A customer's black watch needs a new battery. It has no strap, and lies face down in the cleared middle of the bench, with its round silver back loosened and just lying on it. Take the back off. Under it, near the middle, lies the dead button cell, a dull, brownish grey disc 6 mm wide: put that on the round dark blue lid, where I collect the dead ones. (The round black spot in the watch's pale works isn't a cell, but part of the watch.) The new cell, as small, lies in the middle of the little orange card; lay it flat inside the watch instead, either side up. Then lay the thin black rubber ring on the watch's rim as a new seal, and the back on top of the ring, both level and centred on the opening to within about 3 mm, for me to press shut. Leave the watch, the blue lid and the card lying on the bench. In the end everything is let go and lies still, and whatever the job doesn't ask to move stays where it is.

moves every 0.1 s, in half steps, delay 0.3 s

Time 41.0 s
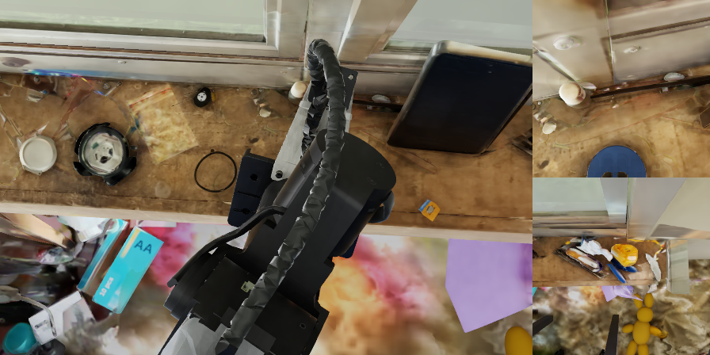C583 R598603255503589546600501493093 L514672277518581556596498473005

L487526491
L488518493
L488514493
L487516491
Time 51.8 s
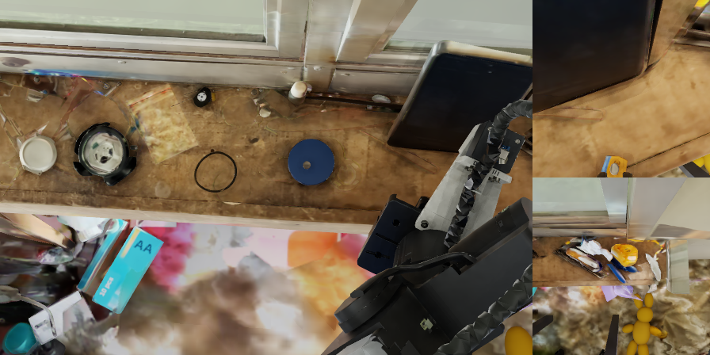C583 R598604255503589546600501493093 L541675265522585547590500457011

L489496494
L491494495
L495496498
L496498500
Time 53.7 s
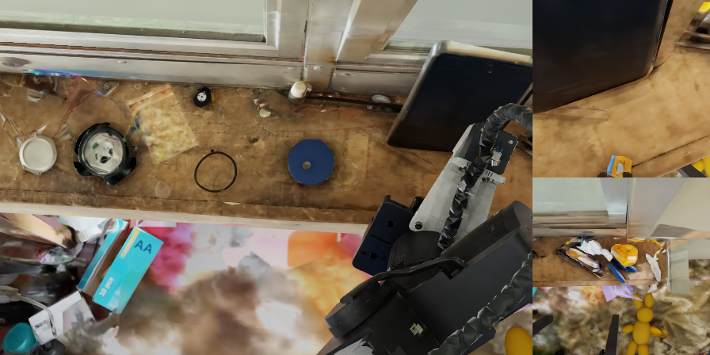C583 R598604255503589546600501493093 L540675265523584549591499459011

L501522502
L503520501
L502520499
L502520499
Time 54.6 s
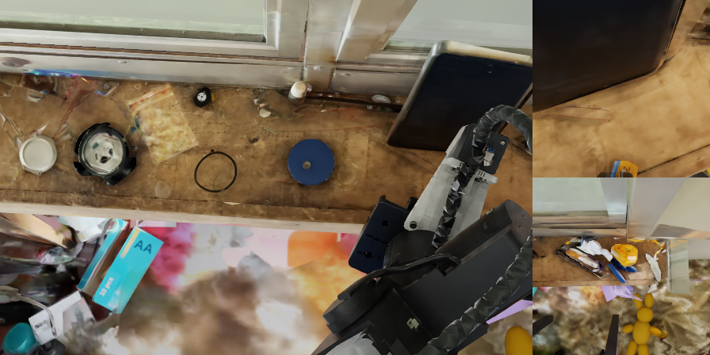C583 R598604255503589546600501493093 L539678265522585549591500459011

L501504497
L501504497
L501504497
L501504497
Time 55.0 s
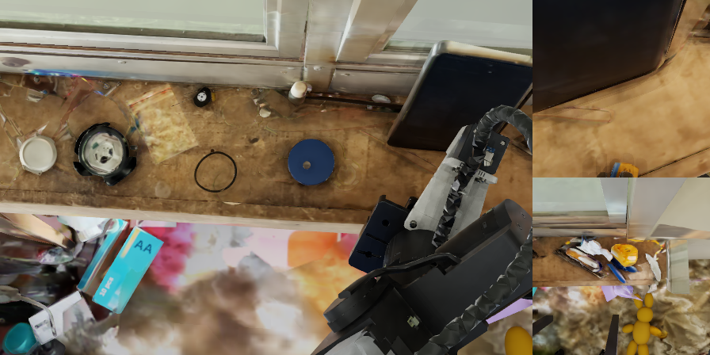C583 R598604255503589546600501493093 L539679266522585549591500459011

L501504497
L503498501
L504492505
L504492505
L504492505
L504492503
L504492503
L504492503
L503492501
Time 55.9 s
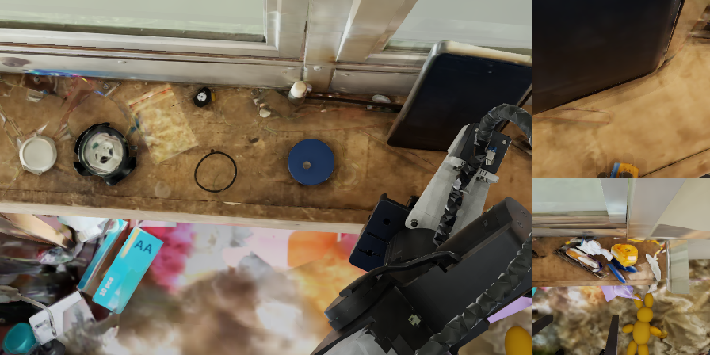C583 R598604255503589546600501493093 L539679266522585548591500458011

L503494501
L501494502
L501494502
L502494504
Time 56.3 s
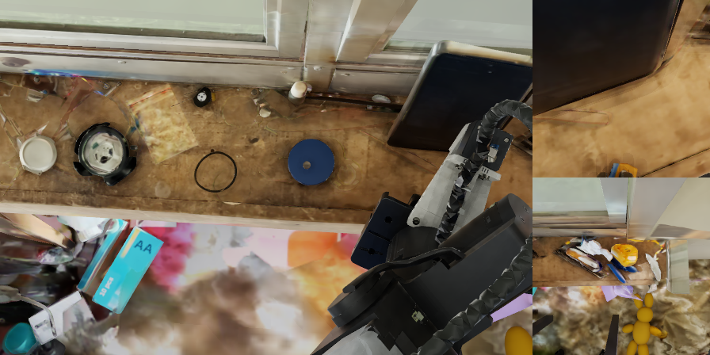C583 R598604255503589546600501493093 L540679266522585547591500458011

L502494504
L501494502
L501494502
L501496502
L501496502
L501496502
L501496502
L501496502
L501496502
L501496502
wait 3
L503474501
L505452502501500497500
L501458497
L496478491
L488508484
L483526477494500507500
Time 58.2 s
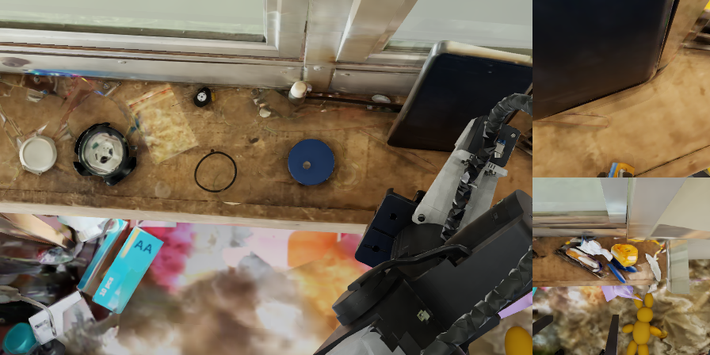C583 R598604255503589546600501493093 L541675267523585548591500458011

L480528476494500507500
L484524481496500506500
L488518484
L491514486
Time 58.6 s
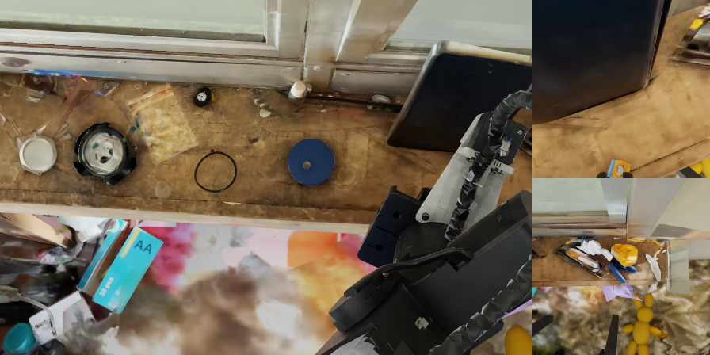C583 R598604255503589546600501493093 L540672267523584549591499458011

L491514486
L493514486
L497510488
L502504495
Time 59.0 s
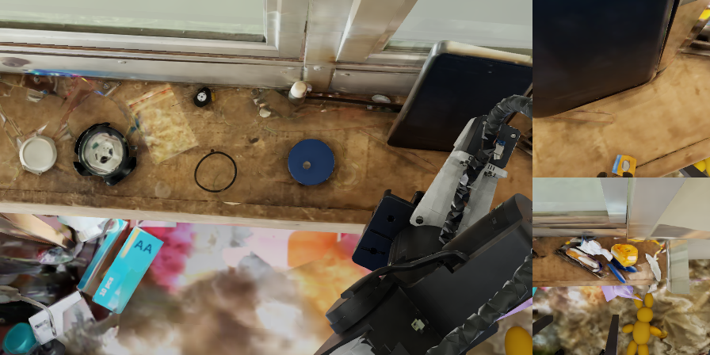C583 R598604255503589546600501493093 L539673266522584549591500458011

hold
hold
hold
L509500505
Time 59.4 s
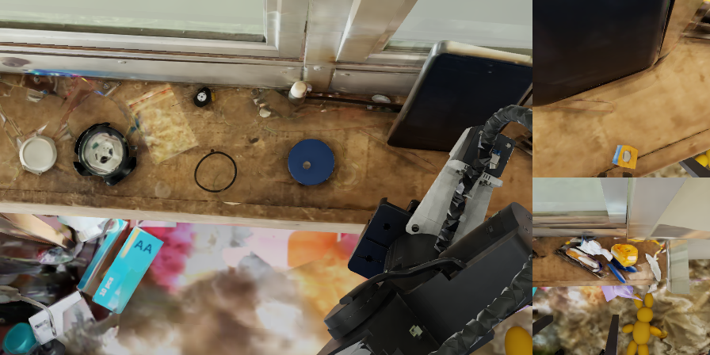C583 R598604255503589546600501493093 L539675264521585548591501458011

L518500509
L518500509
L520504510
L518512511499500498500
L513520509
L512520507
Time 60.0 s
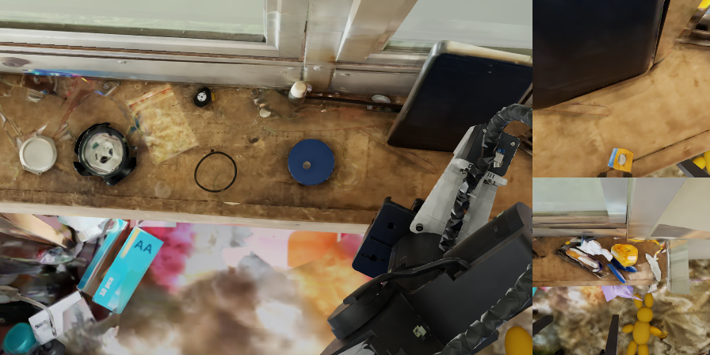C583 R598604255503589546600501493093 L540674265522585549591500458011

L510520507
L509522505
L503526501
L499530498495500504500
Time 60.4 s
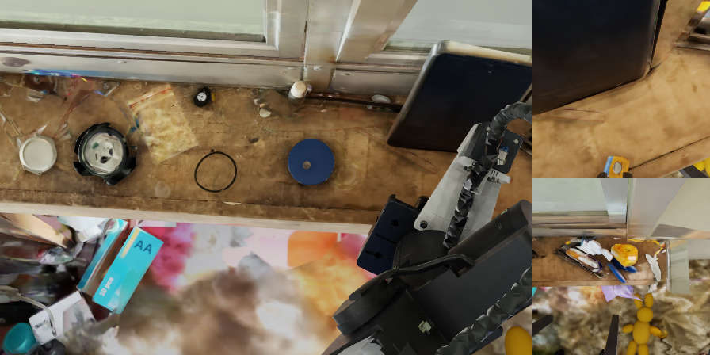C583 R598604255503589546600501493093 L541675266523584549591500458011

L498528496495500504500
L498526496495500504500
L498520496
L499518498
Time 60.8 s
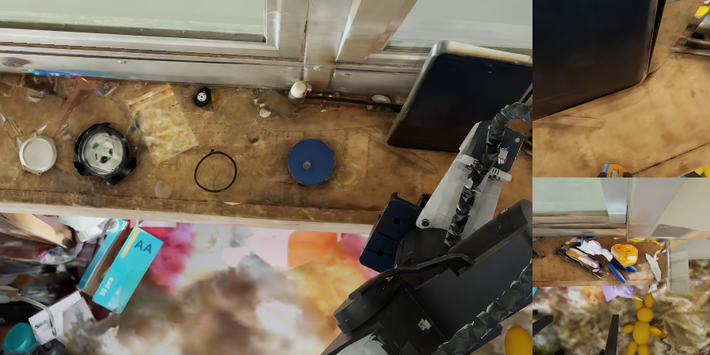C583 R598604255503589546600501493093 L541676266523584549591499459011

L498520496
L498520496
L498518496
L499510498
L500504500
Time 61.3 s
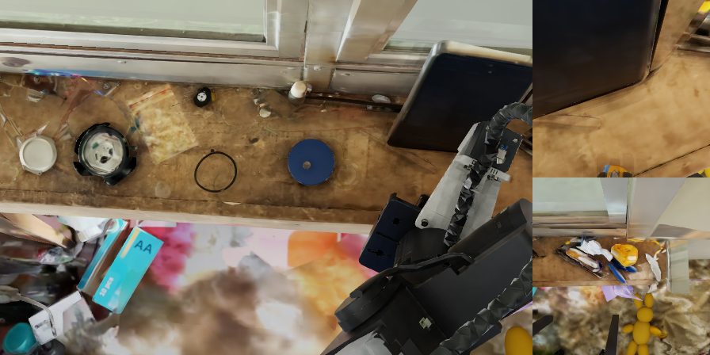C583 R598604255503589546600501493093 L541677266523584549591500459011

hold
hold
L500502500
L499504498
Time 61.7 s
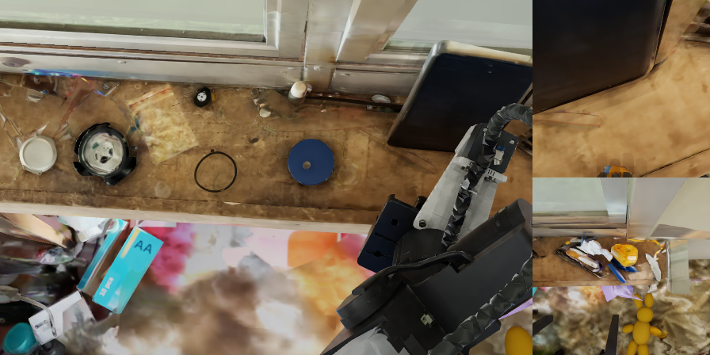C583 R598604255503589546600501493093 L541679266521585548591500459011

L499504498
L499504498
L499504498498500501489
L498504496498500501489
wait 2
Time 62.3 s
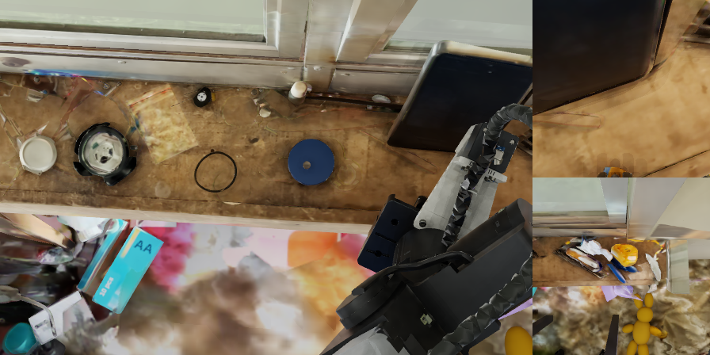C583 R598604255503589546600501493093 L541679266522585548591500459004

hold
L501496502
L504488503
L504488503
L504490503
L504490505
L504490505
L506490504
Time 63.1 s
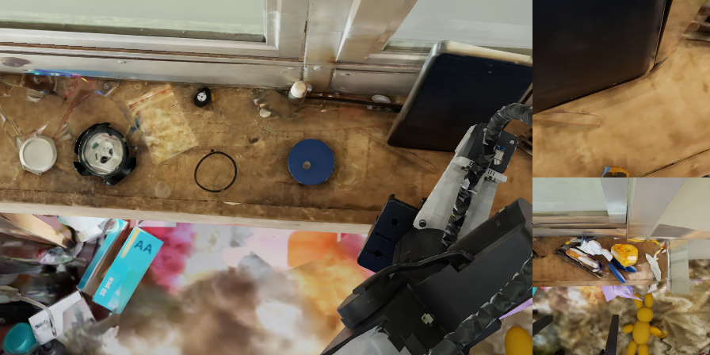C583 R598604255503589546600501493093 L541679265521585548591501459004

L506490504
L504490505
L504492505
L502494504
L501496502
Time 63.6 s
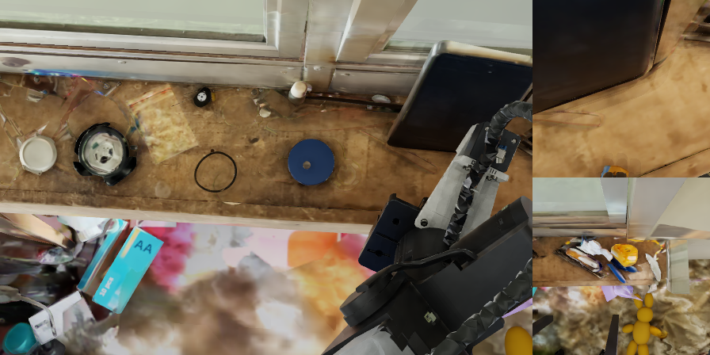C583 R598604255503589546600501493093 L541679266521586547591501459004

L501496502
L501496502
L501496502
L501496502
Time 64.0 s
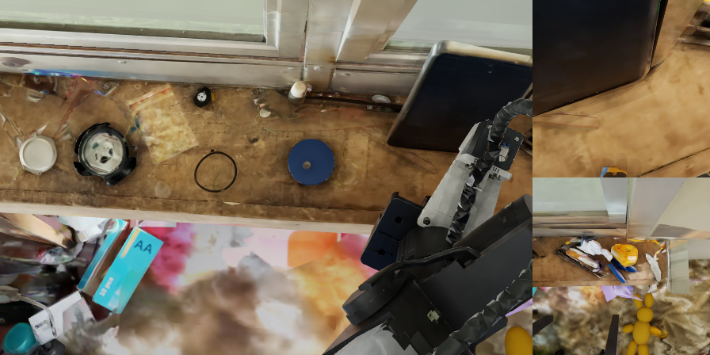C583 R598604255503589546600501493093 L541678266521586547591501459004

hold
L501496502
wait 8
L502472504504500498497
L503448507
L474440510504498498497
L442446509500494500497
L422470503496492506497
L402500499493492510497
L398520495493494512497
L394526495492494511497
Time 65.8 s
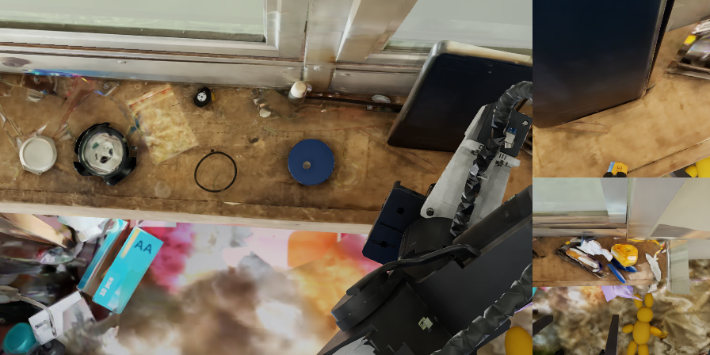C583 R598604255503589546600501493093 L540667268524582551592497461004

L428520496493496508497
L433514498496498506497
L429514500496498506497
L408516501496494506497
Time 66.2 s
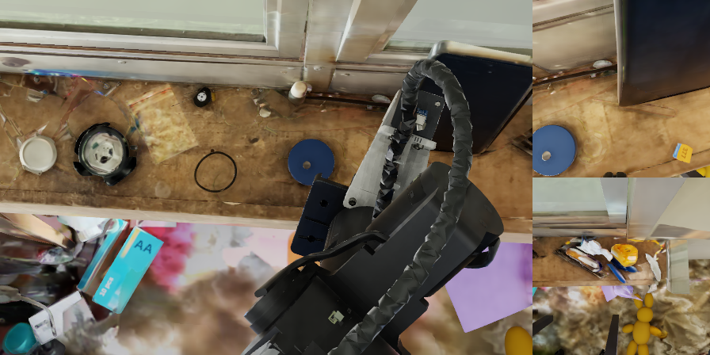C583 R598604255503589546600501493093 L525666270518584551595498469004

L433514503497496504497
L436514501497498504497
L432516501497498504497
L413514503497494504497
